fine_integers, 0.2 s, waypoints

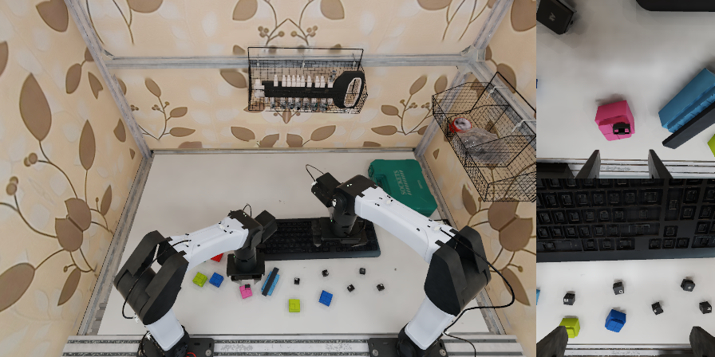R 260 -131 133, -1 0 -100, 0 -100 0, 94. L 175 121 63, -20 0 -98, 4 -100 -1, 36. Camera -123 52 905, 63 1 -78, 0 -100 -1
25979,-13074,13304,-31407,32,170,9420,17496,12078,6333,-31238,-656,3129,3623

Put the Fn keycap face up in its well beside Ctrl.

25959,-13054,13332,-31399,31,177,9420,17032,12200,5851,-31175,-657,3650,3600
